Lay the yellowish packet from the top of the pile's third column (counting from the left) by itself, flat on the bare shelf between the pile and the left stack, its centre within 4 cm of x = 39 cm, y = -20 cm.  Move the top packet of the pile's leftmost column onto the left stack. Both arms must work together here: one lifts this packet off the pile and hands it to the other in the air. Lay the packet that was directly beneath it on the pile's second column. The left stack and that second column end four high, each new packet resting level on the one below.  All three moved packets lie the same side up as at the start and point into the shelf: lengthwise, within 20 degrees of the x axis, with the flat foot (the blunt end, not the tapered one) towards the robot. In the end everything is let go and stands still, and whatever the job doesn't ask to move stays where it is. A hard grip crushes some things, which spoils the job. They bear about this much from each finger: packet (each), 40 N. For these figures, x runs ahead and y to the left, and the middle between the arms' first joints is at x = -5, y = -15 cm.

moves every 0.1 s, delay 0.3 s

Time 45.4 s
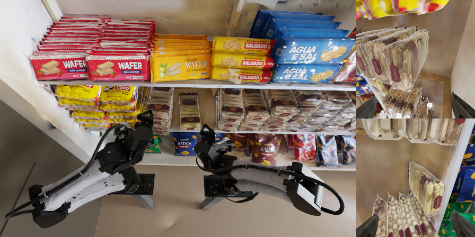C557 R538686351503533594506594467091 L472655348515533593506406533091

R532476499496506507500
R517477500499503507500
R517481500498504505500
R525485499495506503500
R533482499495509503500
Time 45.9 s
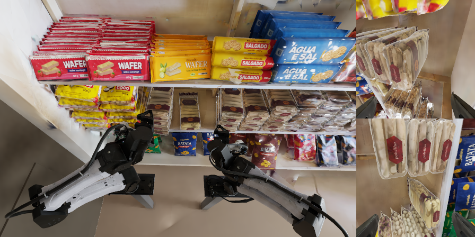C557 R550682349511537592498593463091 L472655348515533593506406533091

R528482499497508504500
R521485499497505503500
R516488499497504502500
R512488500497502502500
R508488501498501502500
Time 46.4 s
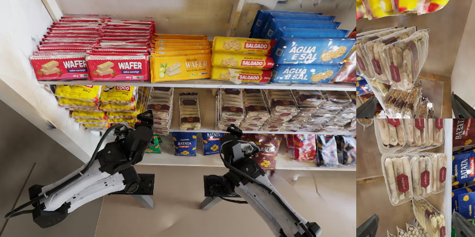C557 R563680347524542587490591459091 L472655348515533593506406533091

R506488501498500501500
R505489501498500501500
R505490501
R505491501498500501500
R505491501498500501500
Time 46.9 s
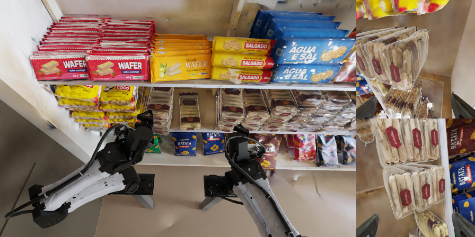C557 R570678346530545584485589458091 L472655348515533593506406533091

R505490501
R502491501
R498491501
R496490502
R498490502
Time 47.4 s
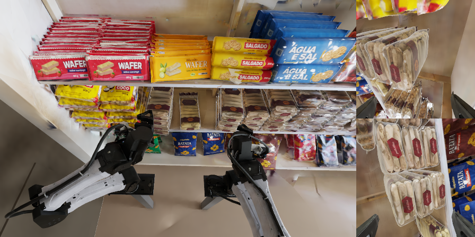C557 R573678346533547582482588457091 L472655348515533593506406533091

R498490502
R498490501
R498493501
R499498501
hold
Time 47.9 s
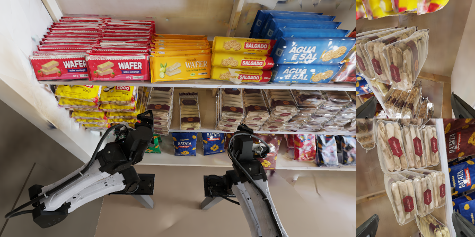C557 R573677346532547583483589457091 L472655348515533593506406533091

hold
hold
hold
hold
hold
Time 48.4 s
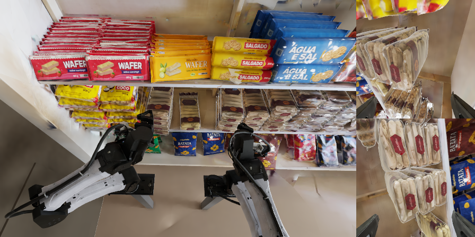C557 R572676346531547583483588456091 L472655348515533593506406533091

R498502510501504500500
R496504521501506499500
R494508531502509499500
R496512534502512499500
R499513524501511499500
R500515523501512499500
R497510528504512499500
R497509522502510499500
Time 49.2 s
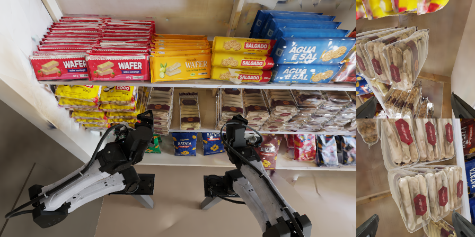C557 R569678360537546581482589457091 L472655348515533593506406533091

R500501511496506502500
R501490505494503506500
R499485507492501509500
R497491508489499511500
R495494508488498512500
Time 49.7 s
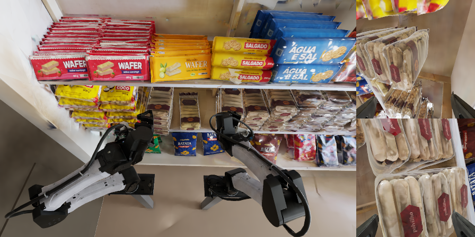C557 R569682367544552574480585452091 L472655348515533593506406533091

R493494508487497513500
R493506506490498512500
R493518504493498510500
R494531499495499507500
R495535496497499506500
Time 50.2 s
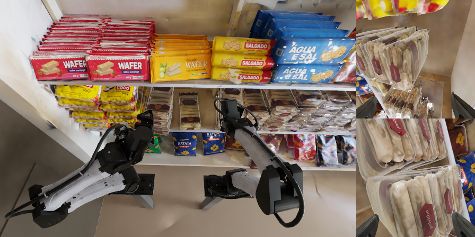C557 R569679370536570562471571436091 L472655348515533593506406533091

R498536491495500504500
R499539486491500504500
R499539483494500501500
R499537481498500499500
R500539477503501495500
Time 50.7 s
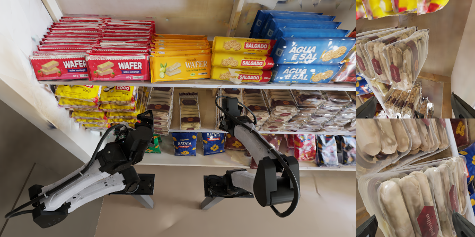C557 R568683373532570563468571437092 L472655348515533593506406533091

R501540474507502491500
R501540472509504489500
R502540470509505488500
R504537470509506488500
R505535469508506487500
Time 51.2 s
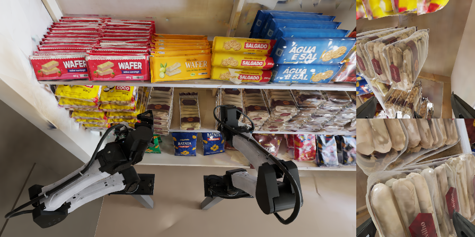C557 R567685373537552577472585456092 L472655348515533593506406533091

R507532470508505485500
R509529470508504483500
R510523469501505484500
R509517469493505485500
R511510475492503488494
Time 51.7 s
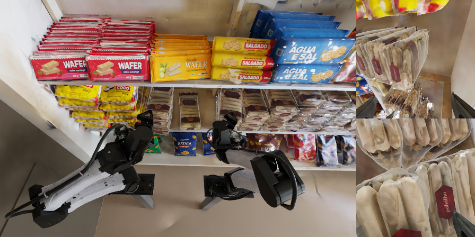C557 R565686370545520587478597489092 L472655348515533593506406533091

R513504484496501491494
R511498489499500492488
R508493490500500492488
R505489491502500493488
R505487491504501494488
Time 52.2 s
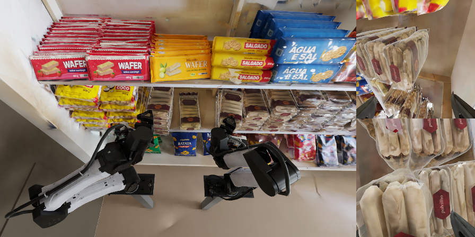C557 R566686366550516585489599488082 L472655348515533593506406533091

R505493491502501495488
R506499490499501495488
R505501490499501497488
R505503490499501498488
R505505491499501499488
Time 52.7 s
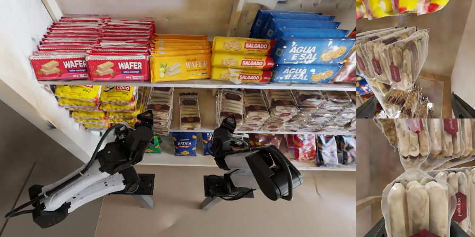C557 R567680366550509586495600493059 L472655348515533593506406533091

R505505491500501499488
R504505491500501499488
R504505491499501499494
R504504493499501499494
R504503495499502499494
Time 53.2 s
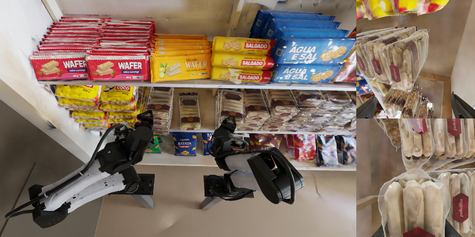C557 R567679365550509586496600492051 L472655348515533593506406533091

R503503497499501499504
R503503497
R503503497
R502503498
R501502499
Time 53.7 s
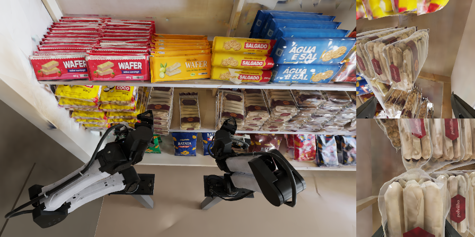C557 R568680364550508586496600493051 L472655348515533593506406533091

R501502499
R501502499
R501502500
hold
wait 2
R498498501500498500500
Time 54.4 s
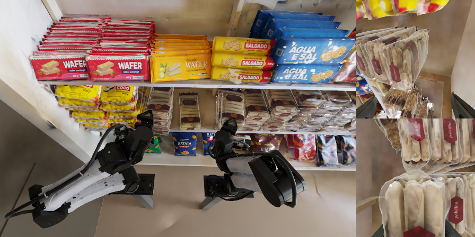C557 R568680364551508586496600493051 L472655348515533593506406533091

R497495501501497499500
R496492501501495499500
R494489503501492499500
R493485504502490500500
R491483506503488500500
R489470508507488500500
R488458509511487500500
R488445510512489501500
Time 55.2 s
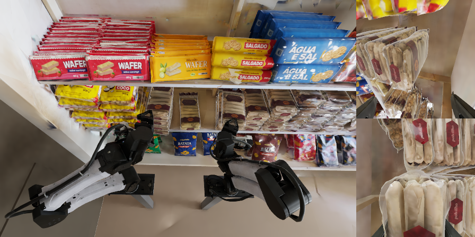C557 R569679362549509587500600490051 L472655348515533593506406533091

R488436511512492502500
R488430512513493504500
R489427511515494506500
R491442508513495506500
R493455507512495506500
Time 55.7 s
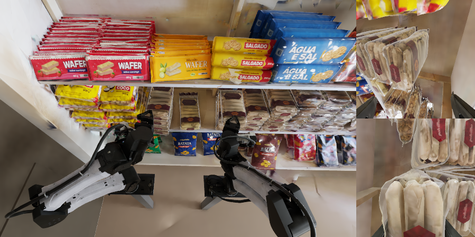C557 R568670363543507590507599489051 L472655348515533593506406533091

R493463506511496506500
R494465505510496506500
R493465505511496507500
R493464505511495507500
R494468504510496506500
